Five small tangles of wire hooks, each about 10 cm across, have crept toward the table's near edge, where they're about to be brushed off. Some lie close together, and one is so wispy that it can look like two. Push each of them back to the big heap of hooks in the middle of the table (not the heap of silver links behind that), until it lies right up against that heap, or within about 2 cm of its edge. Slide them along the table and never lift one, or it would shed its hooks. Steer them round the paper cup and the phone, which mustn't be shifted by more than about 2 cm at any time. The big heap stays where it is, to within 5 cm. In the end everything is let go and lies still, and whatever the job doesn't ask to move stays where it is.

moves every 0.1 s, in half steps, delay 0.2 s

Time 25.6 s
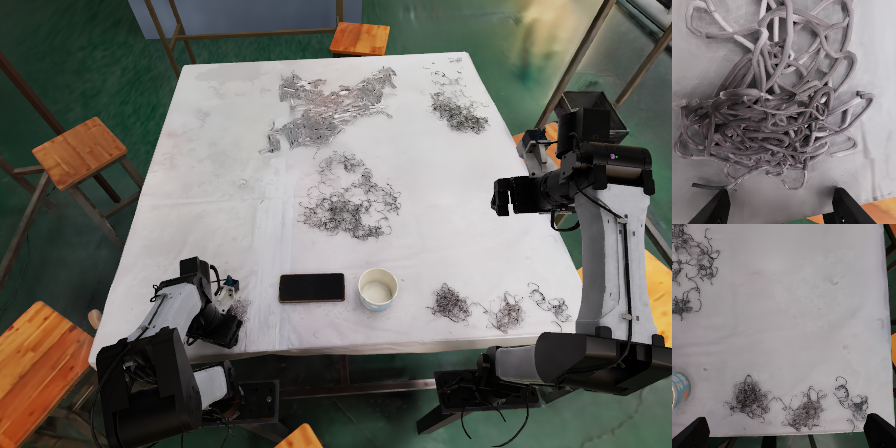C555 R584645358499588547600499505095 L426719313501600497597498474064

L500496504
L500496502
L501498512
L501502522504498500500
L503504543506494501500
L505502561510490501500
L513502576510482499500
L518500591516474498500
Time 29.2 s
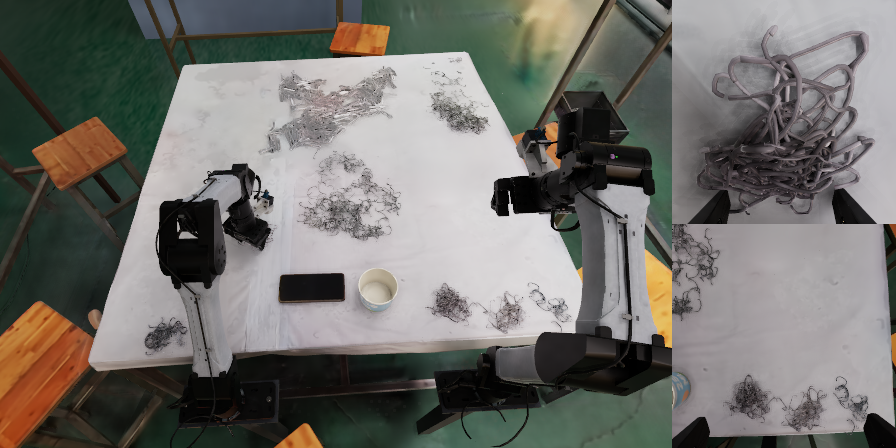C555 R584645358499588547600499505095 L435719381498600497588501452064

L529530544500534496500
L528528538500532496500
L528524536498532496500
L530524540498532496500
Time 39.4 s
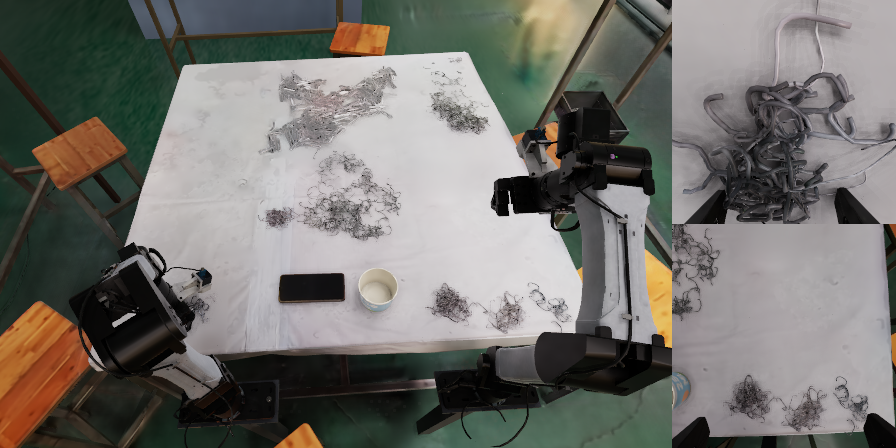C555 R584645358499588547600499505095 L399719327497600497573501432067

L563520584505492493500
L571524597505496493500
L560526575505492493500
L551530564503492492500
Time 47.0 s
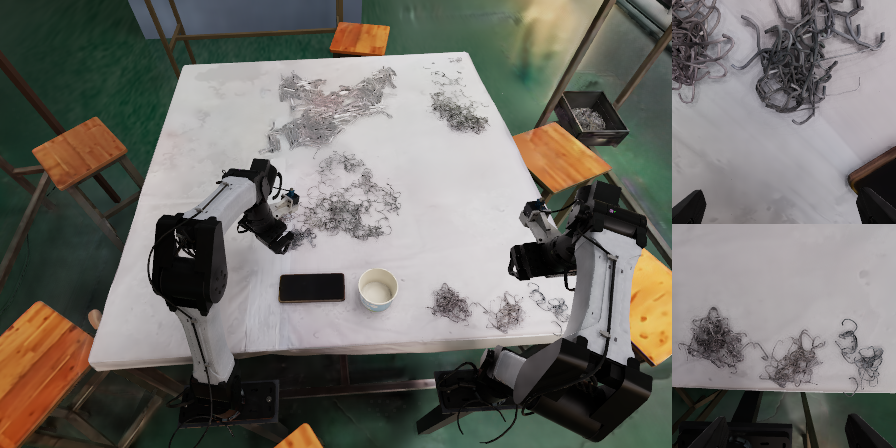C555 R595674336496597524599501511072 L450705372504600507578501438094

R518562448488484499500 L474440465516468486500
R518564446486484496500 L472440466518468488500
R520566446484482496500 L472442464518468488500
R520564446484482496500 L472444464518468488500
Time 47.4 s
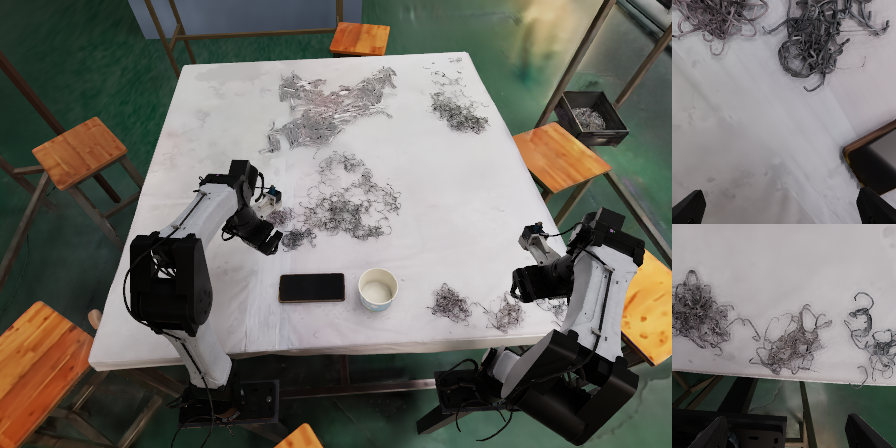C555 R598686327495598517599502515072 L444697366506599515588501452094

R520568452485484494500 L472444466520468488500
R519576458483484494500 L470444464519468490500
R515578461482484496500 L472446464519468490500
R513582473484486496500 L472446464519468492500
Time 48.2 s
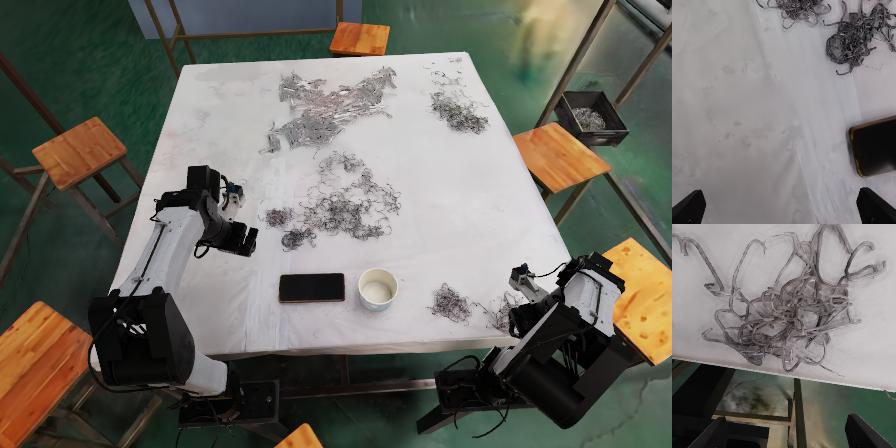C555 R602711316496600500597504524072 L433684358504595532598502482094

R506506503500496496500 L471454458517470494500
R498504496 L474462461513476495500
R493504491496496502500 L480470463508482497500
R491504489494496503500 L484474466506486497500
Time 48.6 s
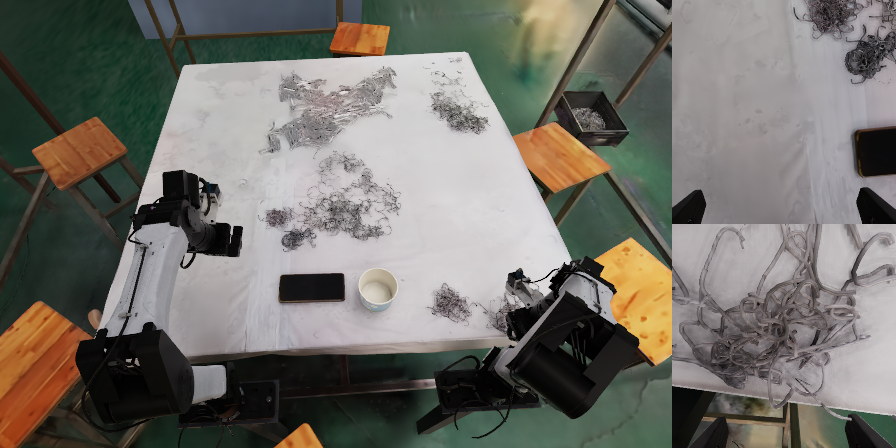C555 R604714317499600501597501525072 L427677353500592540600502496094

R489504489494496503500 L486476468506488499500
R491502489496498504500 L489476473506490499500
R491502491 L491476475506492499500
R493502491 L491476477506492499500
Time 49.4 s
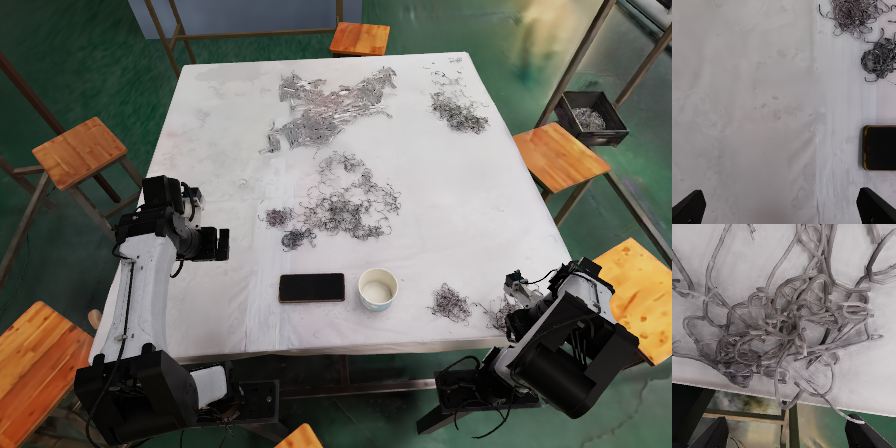C555 R603715316498600499596503527072 L422674348497591541600501505094

L503476490508498499500
L503476492508500499500
L503476492510500499500
L503476494510500499500
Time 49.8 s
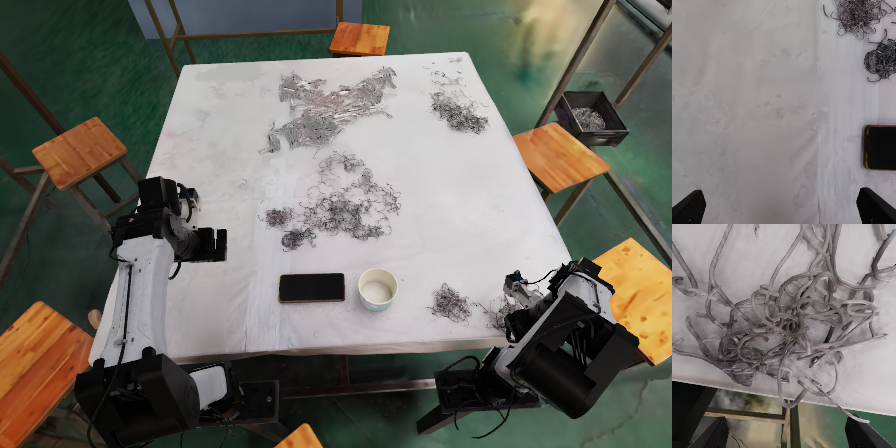C555 R603715316498600499596503527072 L422674348496591540600501506094

L505478495508500499500
L504488498
L502496500
hold
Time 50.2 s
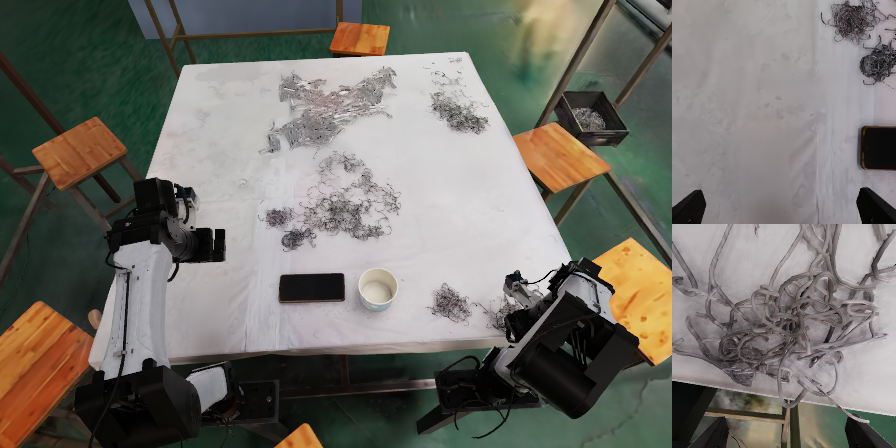C555 R603715316498600499596503527072 L422670347496590544600501507094

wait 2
R497502506
R495504509500504500500
R493506511500506498500
R490508513500508498500
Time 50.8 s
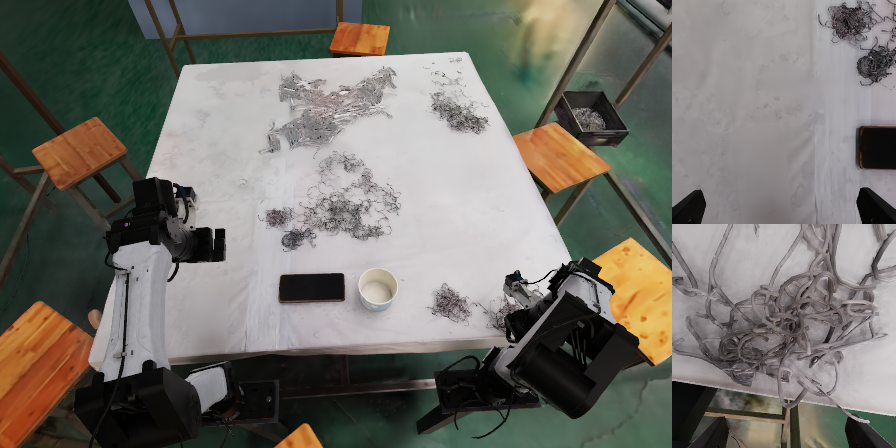C555 R602715316498600499596503527072 L422670347497590544600500506094

R495514511500508498500
R503518510502508498500
R507520509502506498500
R507520507
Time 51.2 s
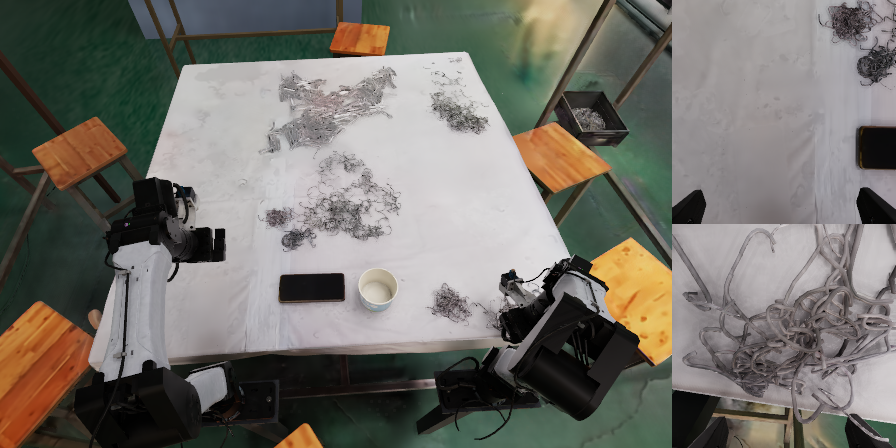C555 R600716317497600498597503526072 L422670347497590544600500506094

R507518509
R507518509
R507520509
R500500500500500500500
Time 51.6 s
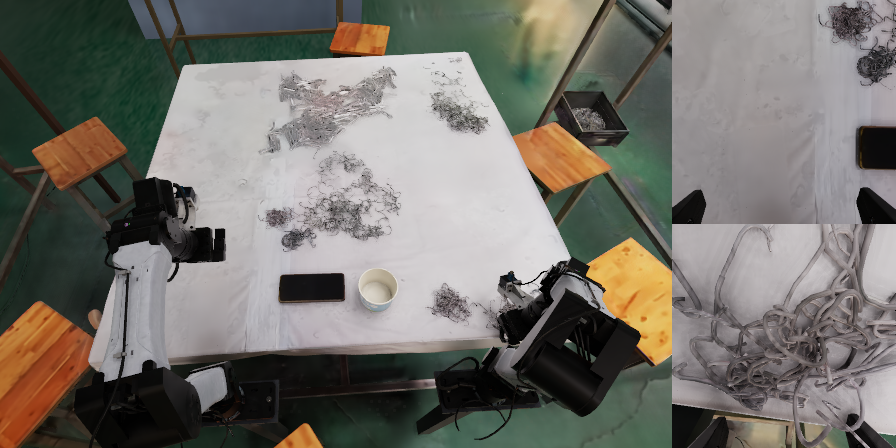C555 R600718316497600498597503525072 L422670347497590544600500506094

R500500500
R502498502
hold
R501500512502500496500
R501502522503502494500
R498506534503510494500
R499508544503520494500
R498510554504532496500
R494506568506538497500
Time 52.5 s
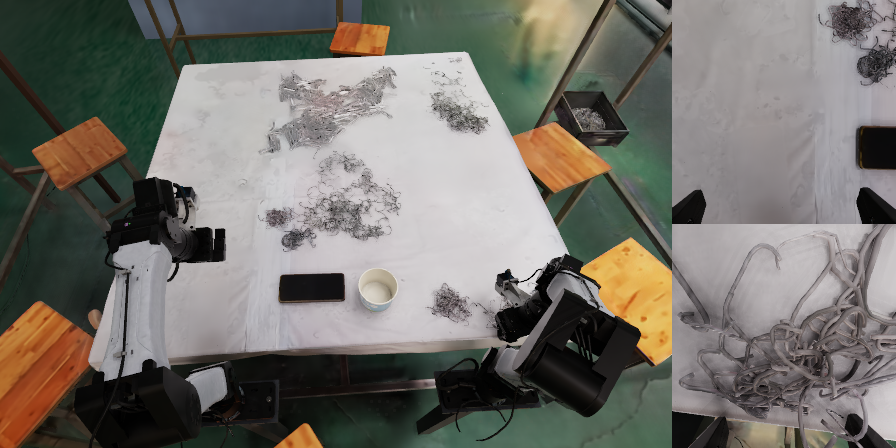C555 R599718318499600496597501523072 L422670347497590544600500506094

R493506578510528499500
R496502588512516501500
R501500595514502502500
R502494601516492502500
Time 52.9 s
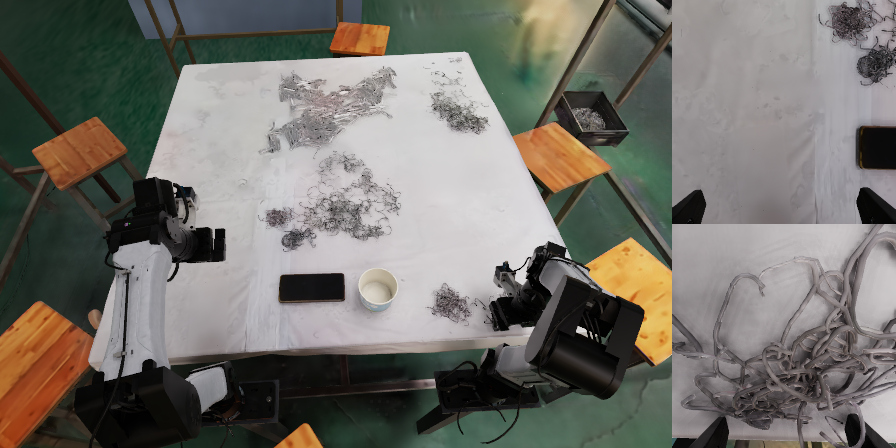C555 R598718323501600492599500513072 L422670347497590544600500506094

R504496619518484502500
R501500609518480502500
R497504590512478501500
R494508586510474503500
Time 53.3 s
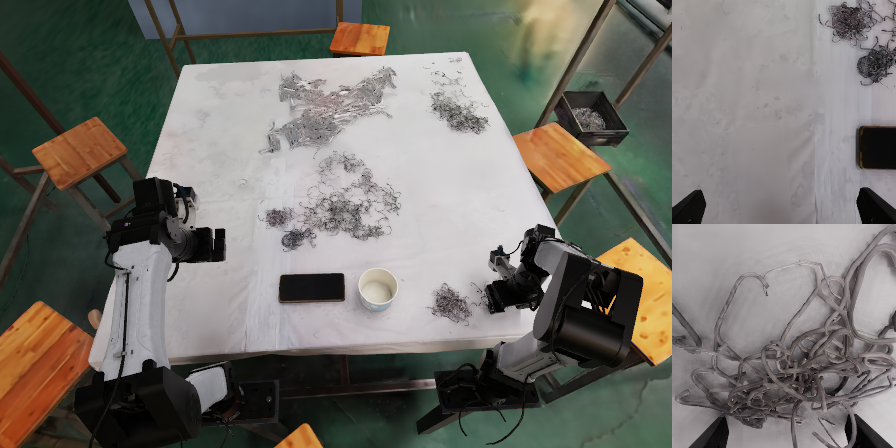C555 R598718336501600495598500519072 L422670347497590544600500506094

R492510586510474503500
R490504585510476503500
R484508585508478503500
R480512586508480503500
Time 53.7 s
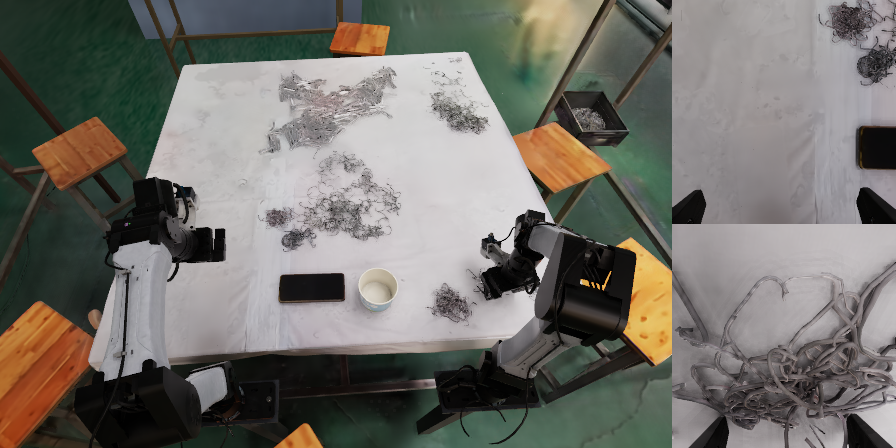C555 R597718345501600495595500531072 L422670347497590544600500506094

R478508584508484503500
R476510582508486503500
R474514582508486503500
R474518582508488503500
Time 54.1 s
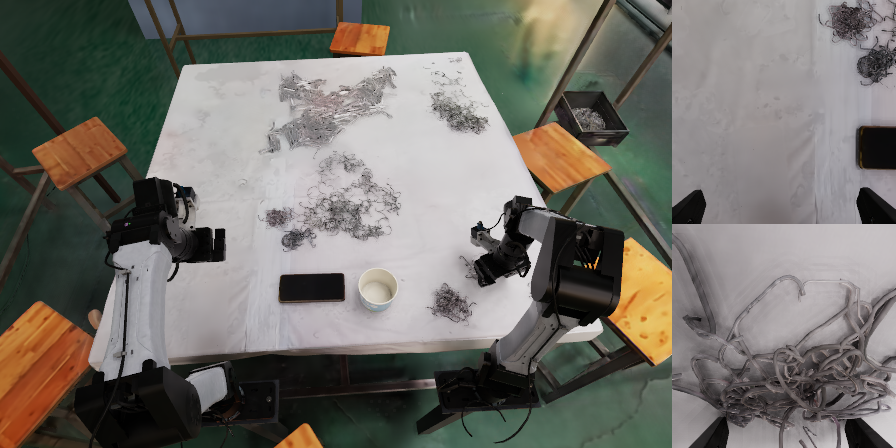C555 R594718355502600496592500540072 L422670347497590544600500506094

R472514581508490503500
R470518581507492505500
R466516581507492505500
R466514581507494505500
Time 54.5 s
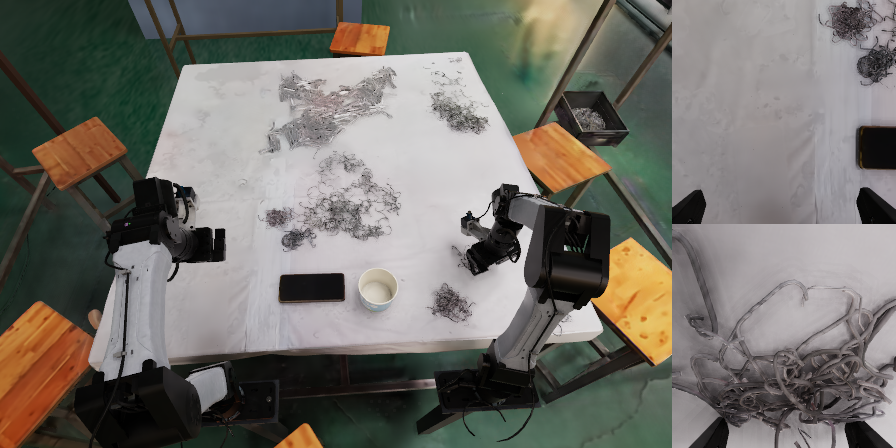C555 R591718364502600496589500546072 L422670347497590544600500506094

R465518578505494505500
R463522576505494505500
R463526574505494505500
R459520578505494505500
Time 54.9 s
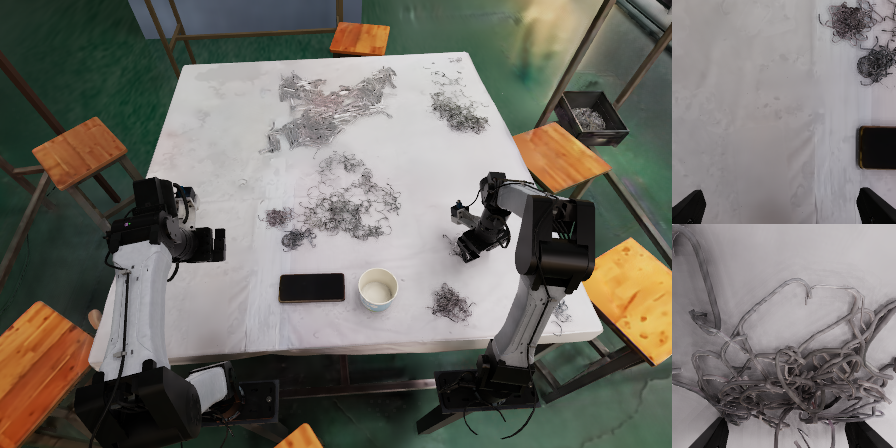C555 R587718374502600497586500551072 L422670347497590544600500506094

R453520593506492503500
R452518583505492505500
R458524570504494504500
R460522564502494504500
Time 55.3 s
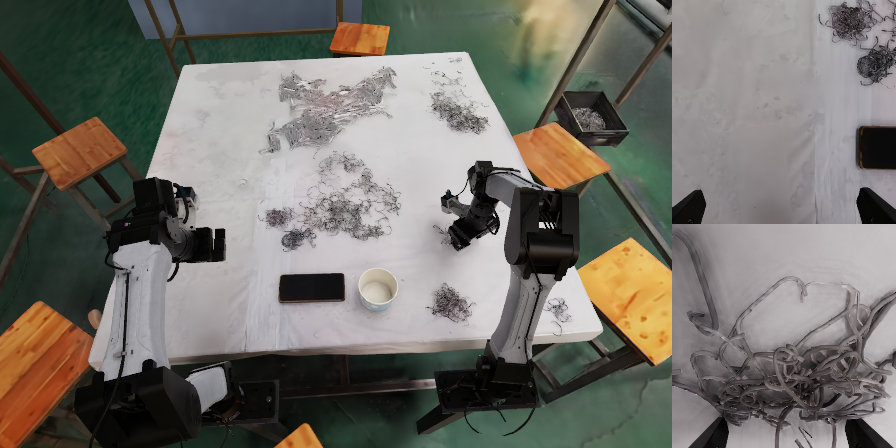C555 R582718384502600499583499555072 L422670347497590544600500506094

R459526560500492504500
R457522559500492504500
R455526559498490504500
R455524557498488504500
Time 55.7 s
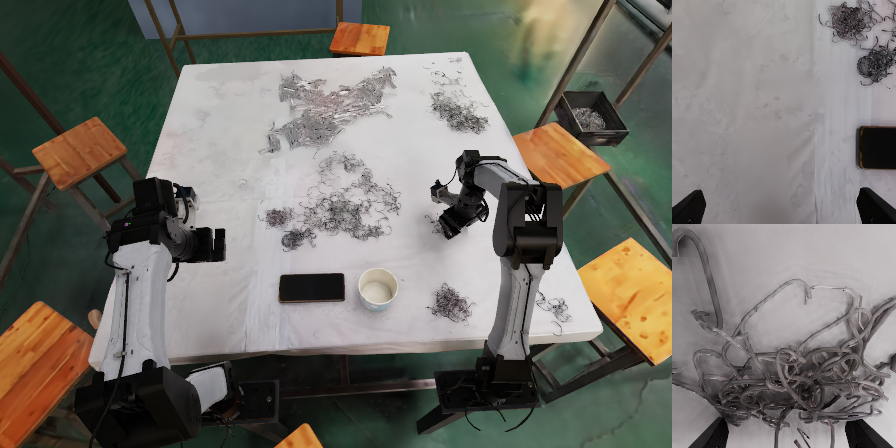C555 R578718393502600500581498559072 L422670347497590544600500506094

R455522553498486504500
R454526551498484504500
R466526532496488504500
R466530530497486506500
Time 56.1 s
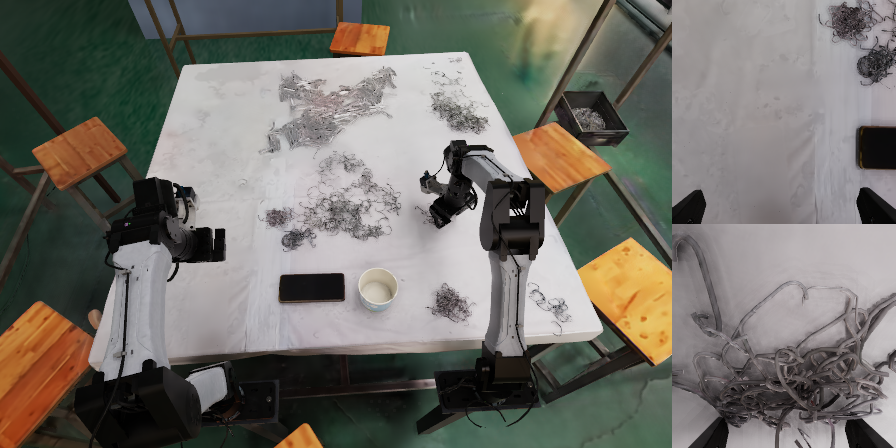C555 R572718402502600501577498564072 L422670347497590544600500506094

R469534527499486506500
R466536530501484508500
R469534527501486506500
R467534526503488508500
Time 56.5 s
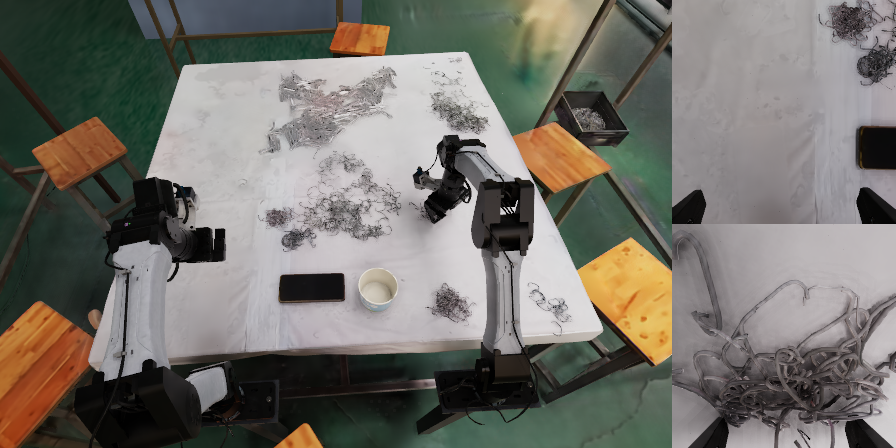C555 R569718406501600501573498568072 L422670347497590544600500506094

R469536525505490511500
R467534526507492513500
R464536528509492513500
R464534530508492515500
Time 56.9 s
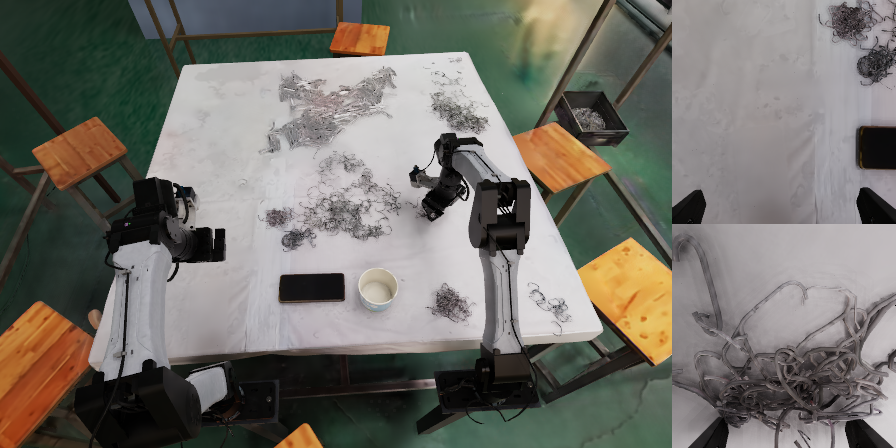C555 R568718407500600502571499571072 L422670347497590544600500506094

R462534530508492515500
R464532528509492513500
R469532525507494511500
R473536521505496509500
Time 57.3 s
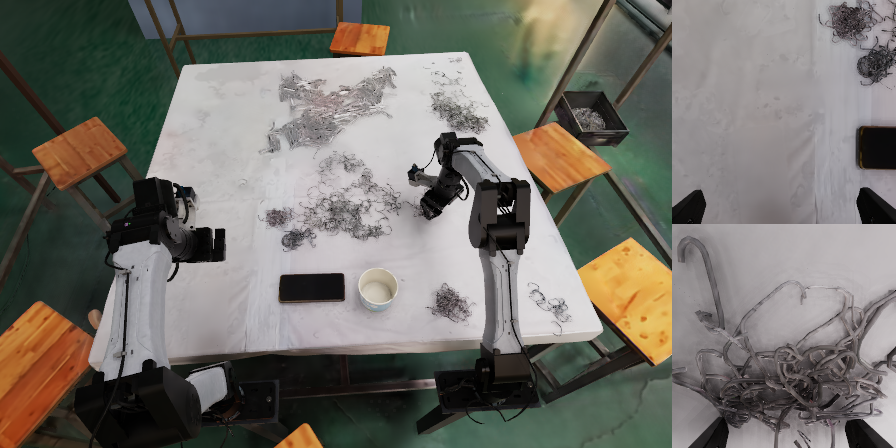C555 R566718409496600504569500572072 L422670347497590544600500506094

R476536517503496506500
R478536518503496506500
R500500500500500500500
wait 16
R509492493500500500508
R520482480500500500508
R537448460500502500505
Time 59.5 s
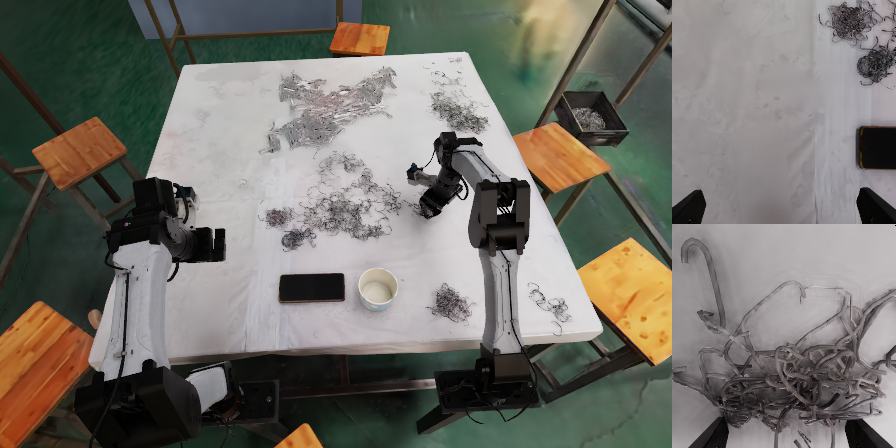C555 R565718410495600506569499573075 L422670347497590544600500507094

R549414443
R562414439500502500500
R566424433502504500500
R563454423
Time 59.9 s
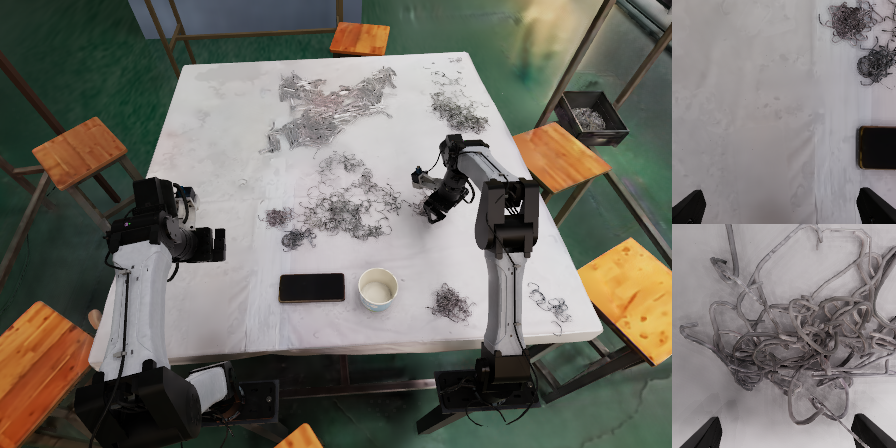C555 R571712403495600505570500572080 L422670347497590544600500507094

R541476446
R540484454500498500472
R544482455504500498472
R554480436504500498485
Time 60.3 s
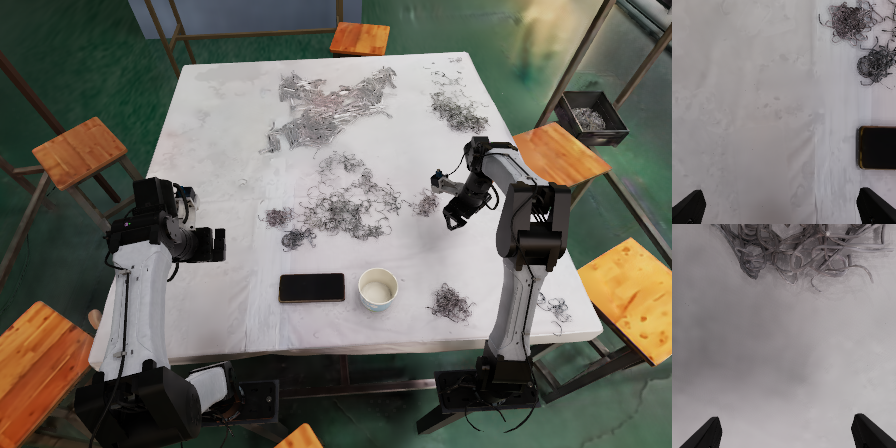C555 R579709393495600502571502570073 L422670347497590544600500507094

R545472457506500499500
R547472463508500499500
R547478457506500499500
R554484436
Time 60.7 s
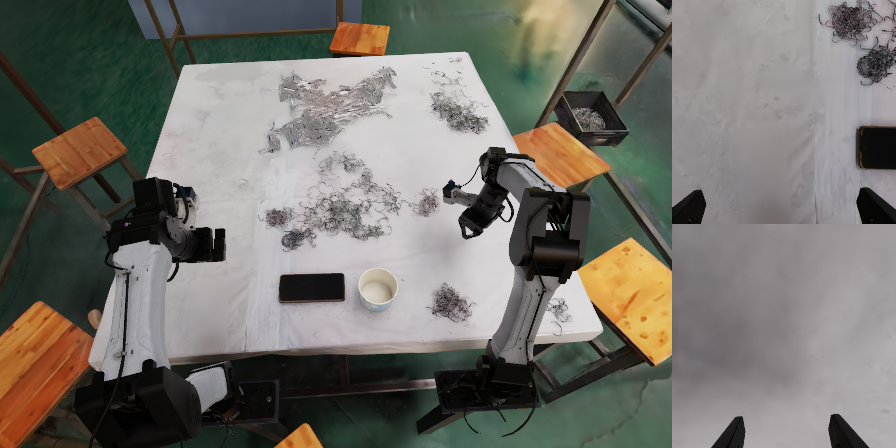C555 R586708384495600503573502569052 L422670347497590544600500507094

R544482453
R545480457504500498500
R544482453
R552486434500500498500
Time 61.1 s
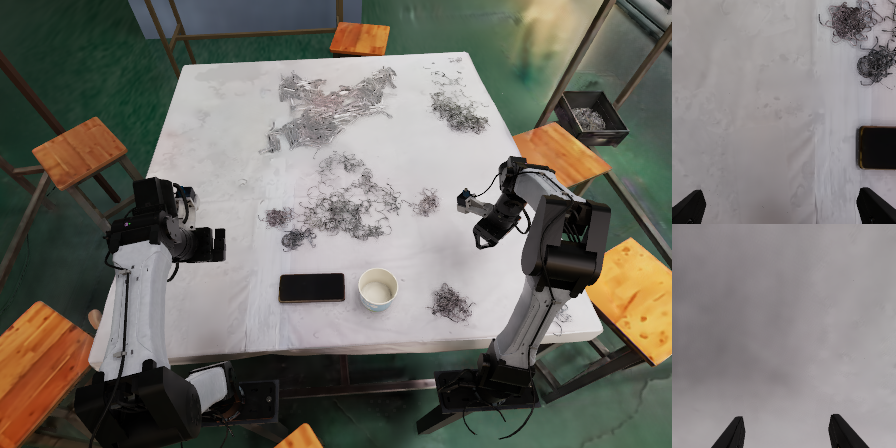C555 R593708375495600502574502567052 L422670347497590544600500507094

R542482451
R544482453
R546486447500498496500
R553488430
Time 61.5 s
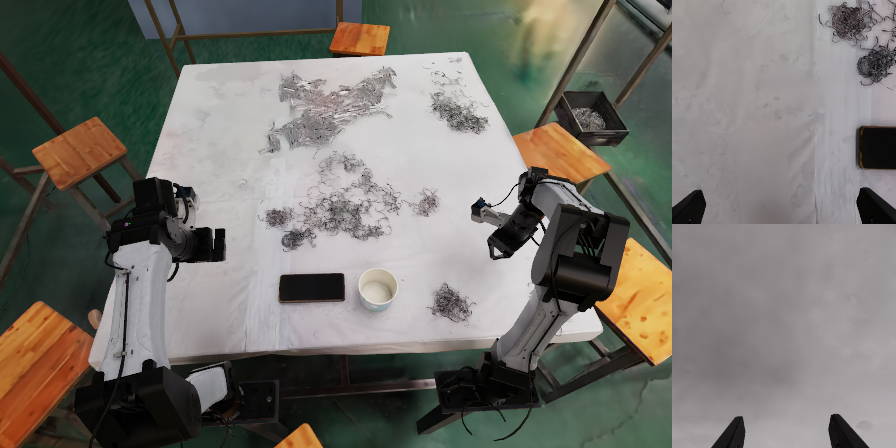C555 R600707367495600502575502566052 L422670347497590544600500507094

R545486447
R542484449500498496500
R545486443
R551490427498498498500
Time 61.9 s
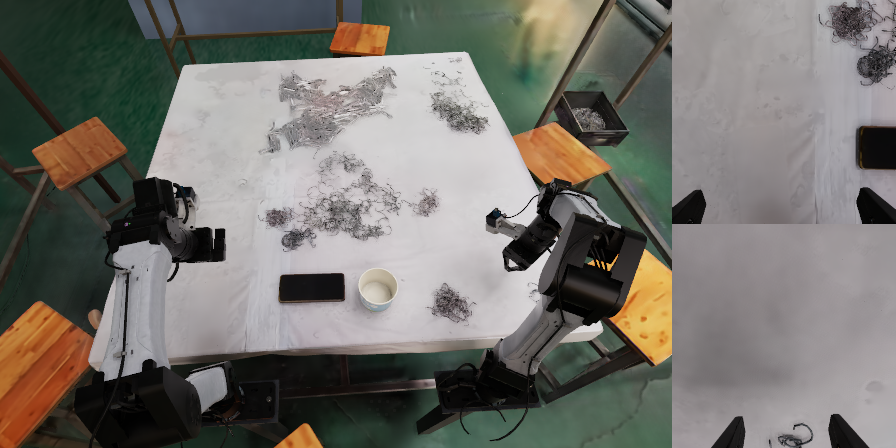C555 R607707358496600502576502565052 L422670347497590544600500507094

R543488445
R541488446
R541490440498496498500
R549490425
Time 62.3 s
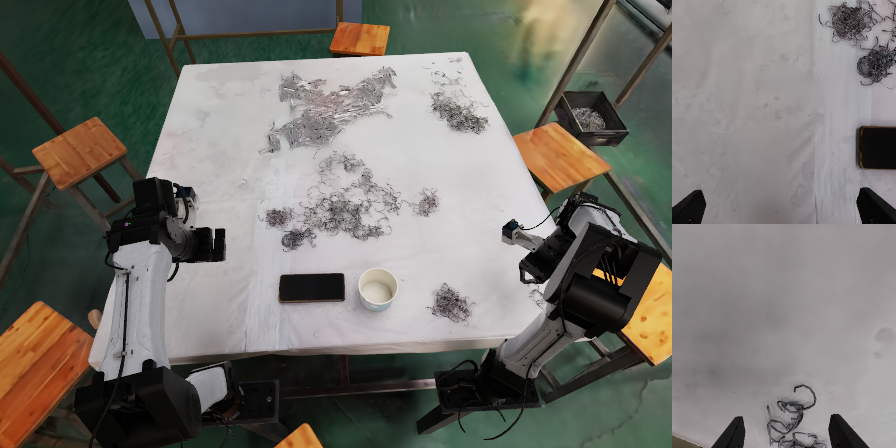C555 R614707350496600502577502564052 L422670347497590544600500507094

R539488442
R537488444496496498500
R537490440496494500500
R545492423494498499500
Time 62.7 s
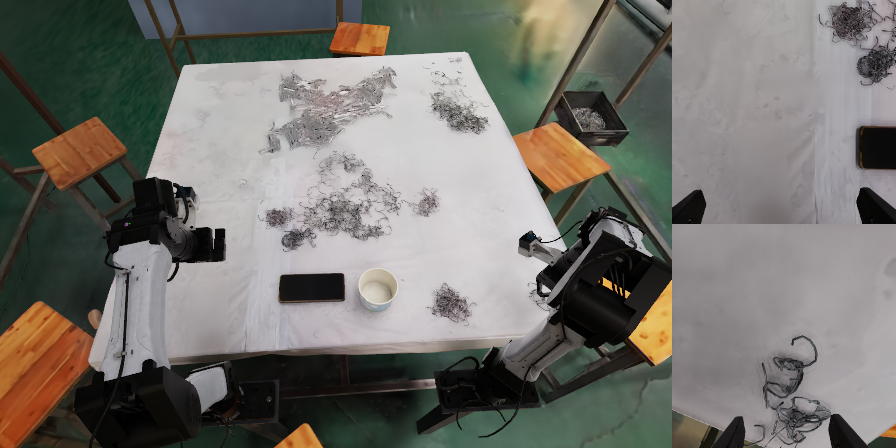C555 R622707341497600502578501562052 L422670347497590544600500507094

R534492437
R529492439494494499500
R531492439496494500500
R536492430496496502500
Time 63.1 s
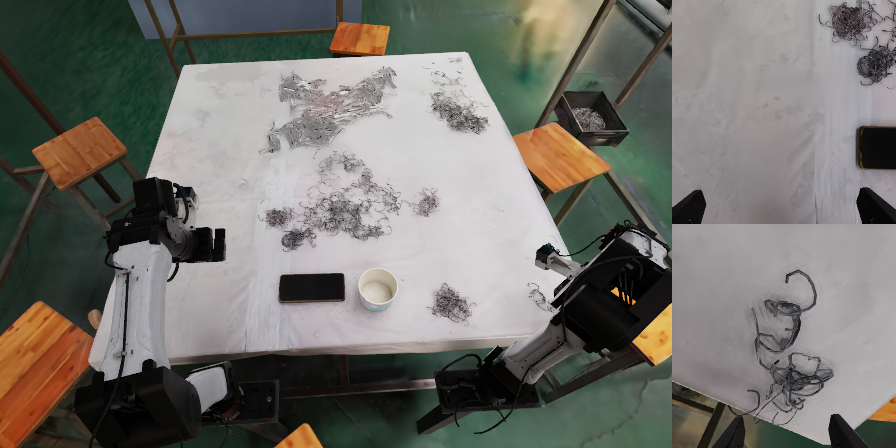C555 R629707332498600501579501561052 L422670347497590544600500507094

R532492437
R517506456494494501500
R509516471496494502500
R505524476496496502500
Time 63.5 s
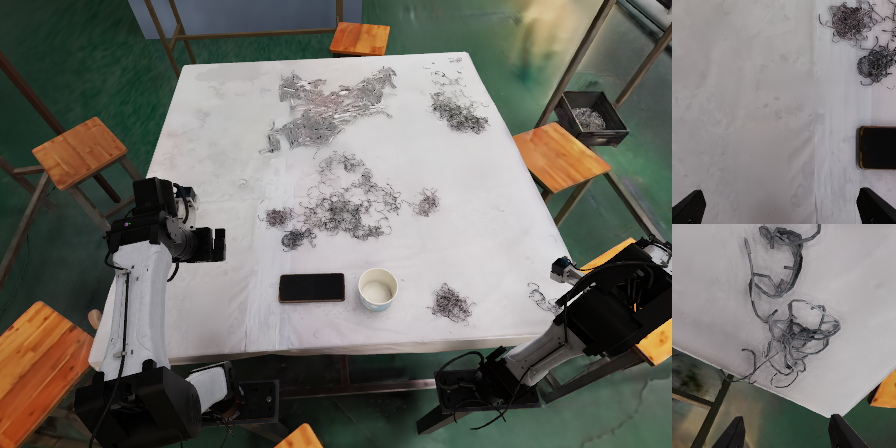C555 R635707323498600501580501560052 L422670347497590544600500507094

R505528476496498502500
R505526478494498503500
R504524480494498503500
R504522482496498504500
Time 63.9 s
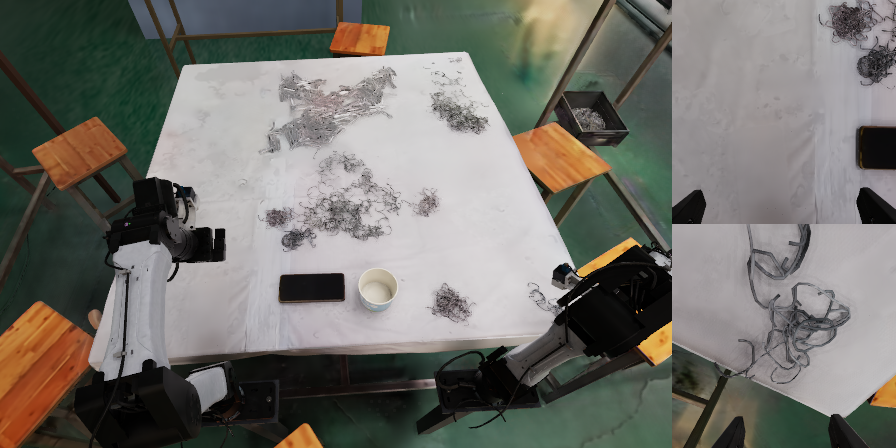C555 R636710322499600501579500561052 L422670347497590544600500507094

R502522480
R500522480496500504500
R500518484496500504500
R498512486496500504500
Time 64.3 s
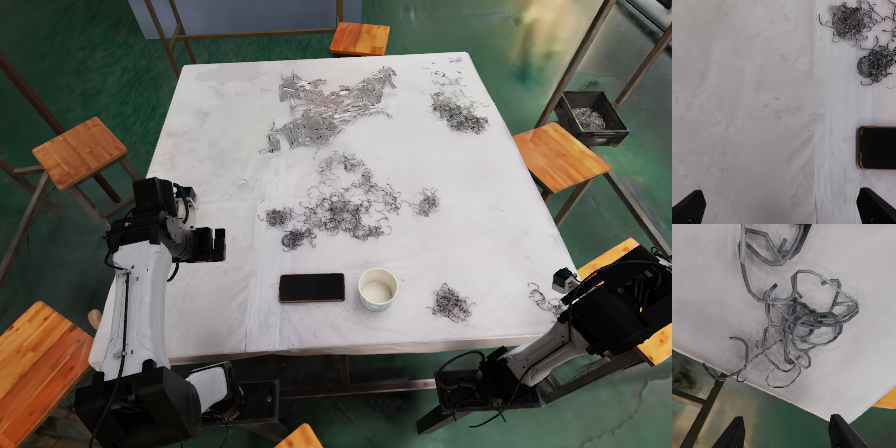C555 R638713321500600501579500561052 L422670347497590544600500507094

R495508487495500505500
R494506485493500505500
R492506485493500505500
R494506485493500505500
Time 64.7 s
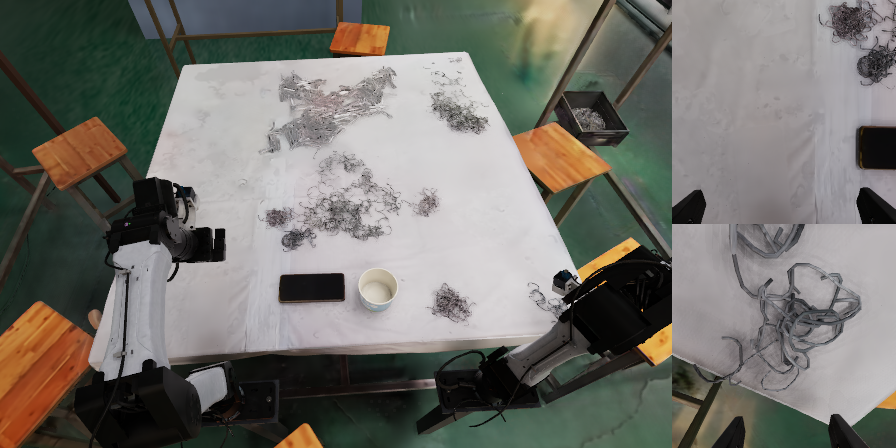C555 R638714321500600501579499561052 L422670347497590544600500507094

R491504487495500505500
R491502489495500505500
R493500493
R493500495
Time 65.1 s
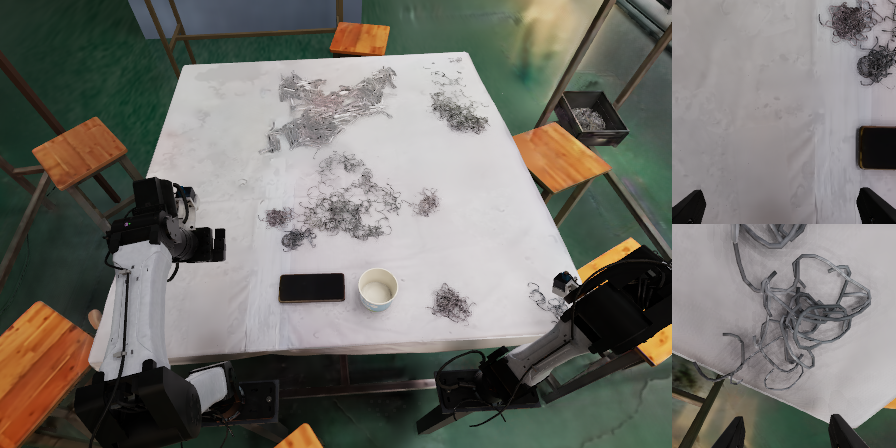C555 R638714319499600500579501561052 L422670347497590544600500507094

R496500500
hold
hold
hold
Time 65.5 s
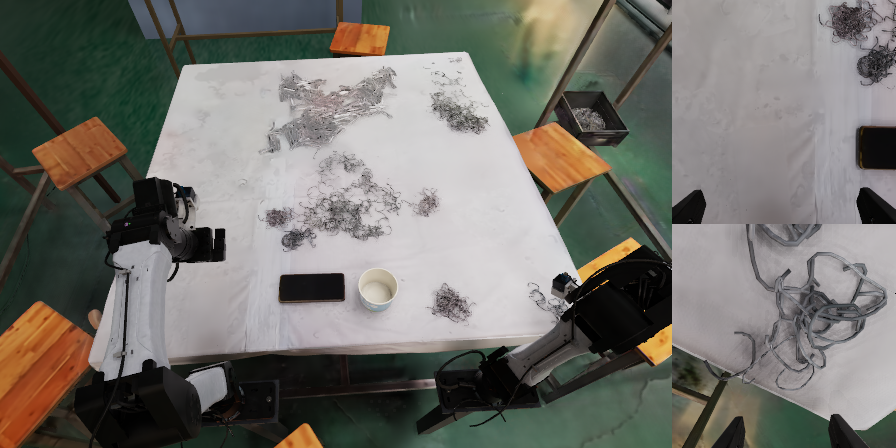C555 R637715319497600498579503561052 L422670347497590544600500507094

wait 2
R495508507
R487522511
R489532509
R493538507
R501528512
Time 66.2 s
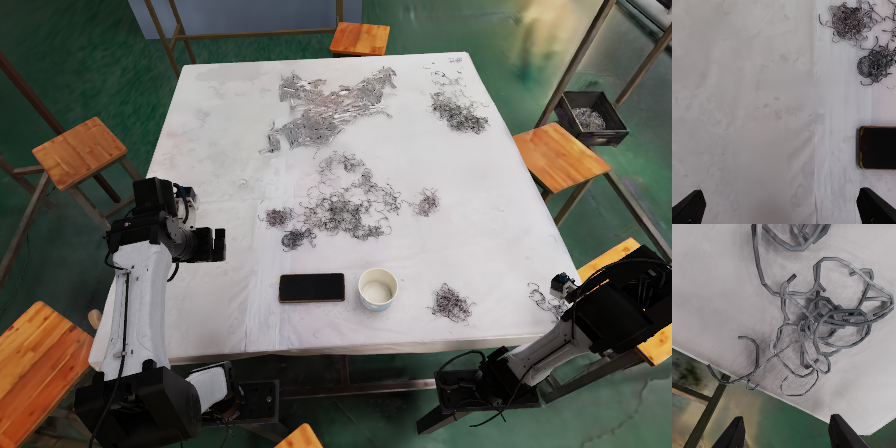C555 R636716319497600498578504562052 L422670347497590544600500507094

R500518516505504495500
R493518527505504493500
R483516538507502491500
R473514555509492493500
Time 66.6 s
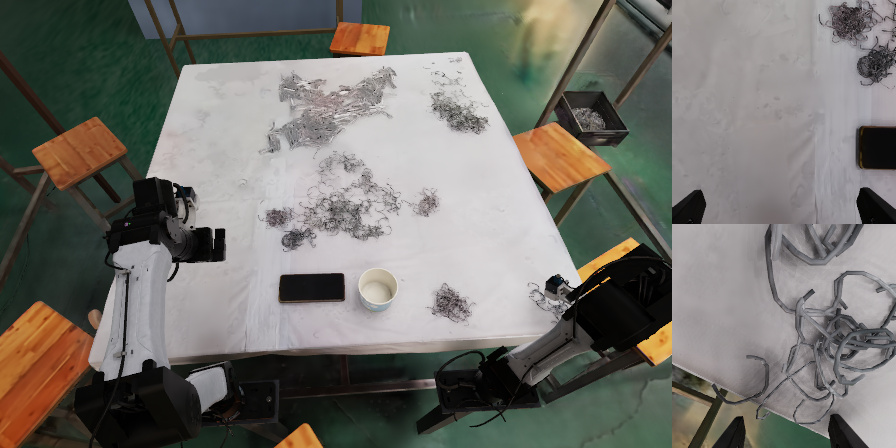C555 R634718319496600496579505561052 L422670347497590544600500507094

R462512564510486497500
R452512569510478503500
R446514568509476505500
R440512565509476507500
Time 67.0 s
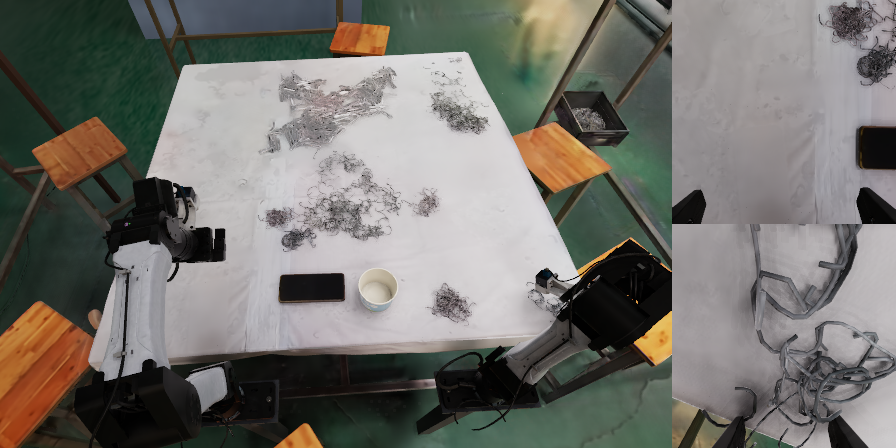C555 R631718326502600496574501567052 L422670347497590544600500507094

R438516561507478507500
R423516572507474507500
R410520582507468507500
R418522563507480511500
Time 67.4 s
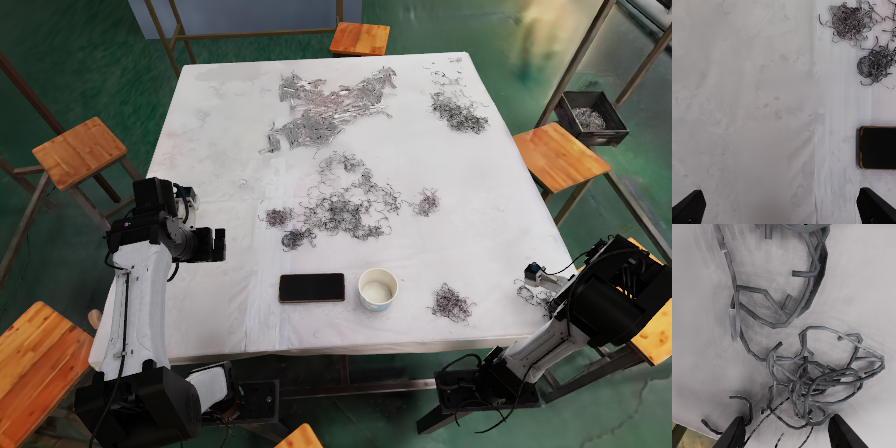C555 R626718334504600496565500576052 L422670347497590544600500507094

R428520548507488511500
R424518549507490513500
R417520553507488513500
R416524550507492513500
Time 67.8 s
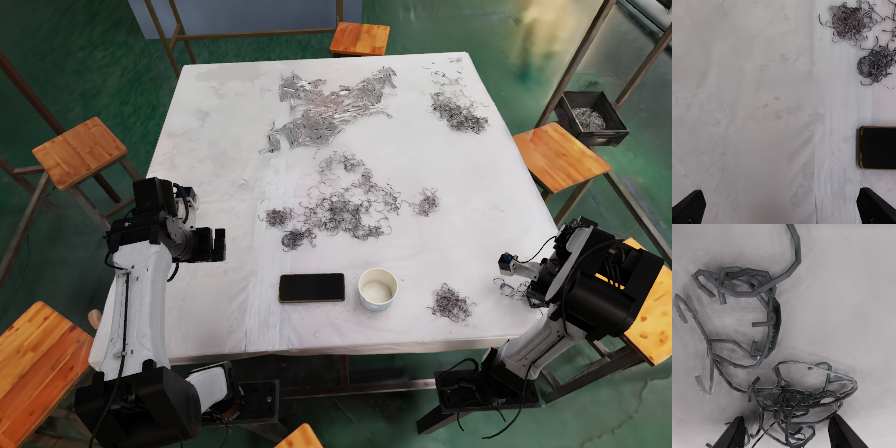C555 R617718342506600496554500584052 L422670347497590544600500507094

R416526549507494513500
R414526548506498515500
R414522548508500517500
R410524550508502517500
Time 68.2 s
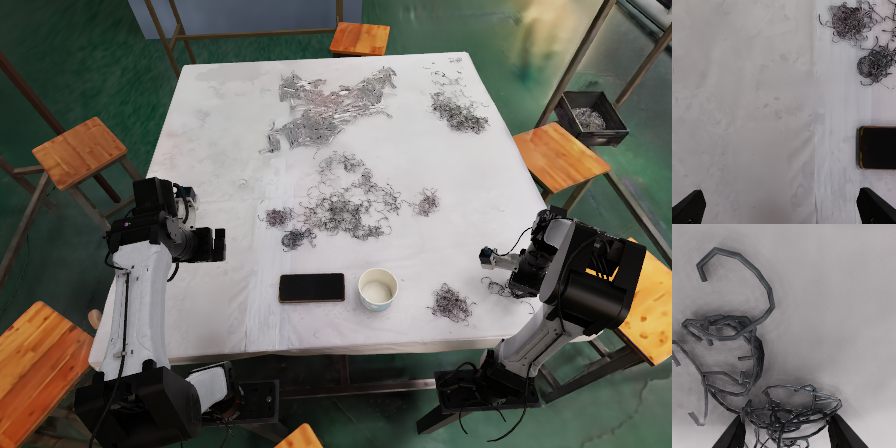C555 R609718347507600496548500588052 L422670347497590544600500507094

R399520553510502519500
R390520560508502519500
R393518556510506521500
R384516563510506519500
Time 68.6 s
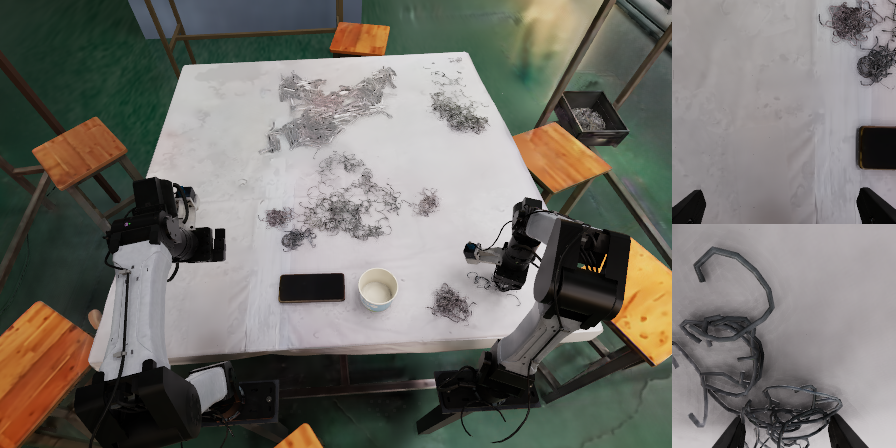C555 R601718351509600496544500590052 L422670347497590544600500507094

R393514554508508519500
R408510546506512517500
R412514546506512517500
R412516546506512515500
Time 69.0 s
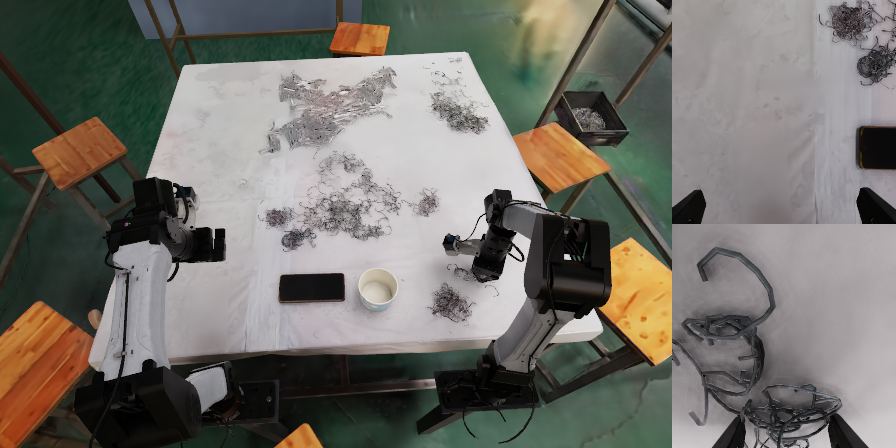C555 R587718359507600497543500590052 L422670347497590544600500507094

R416516547507512513500
R414514546507514513500
R405512551507516513500
R394512560507518513500
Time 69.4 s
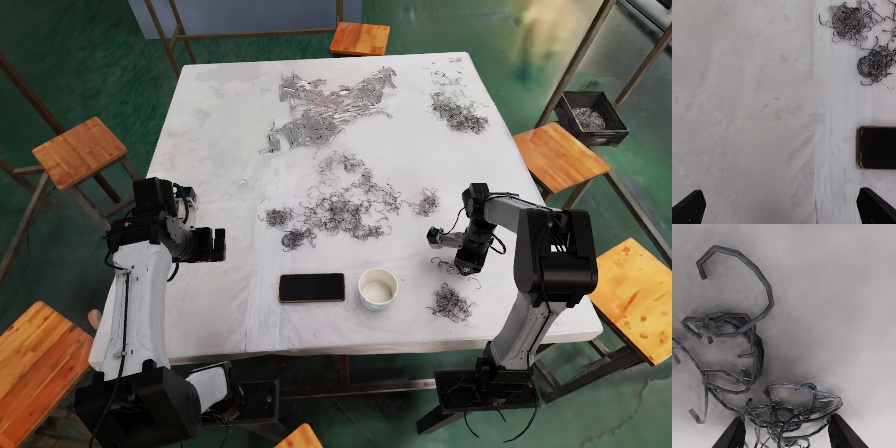C555 R580718363506600497544500590052 L422670347497590544600500507094

R403510551507520513500
R420512545505526513500
R420512547505528511500
R418510549505530511500
